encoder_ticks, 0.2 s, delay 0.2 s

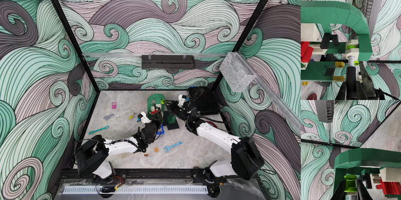R joints 31 83 50 24 -9 77, 381 -44 263, 76 63 -15, 3 -26 -97, 19. L joints -59 87 41 45 -38 -91, 311 -3 248, 94 -34 0, 0 0 100, 15. Camera -126 57 887, 64 0 -76, 0 -100 0
2401,2990,2617,2317,1948,2924,19,1382,3035,2516,2557,1615,1014,15

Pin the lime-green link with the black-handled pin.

2400,2990,2617,2317,1949,2924,0,1387,3040,2520,2557,1614,1014,12
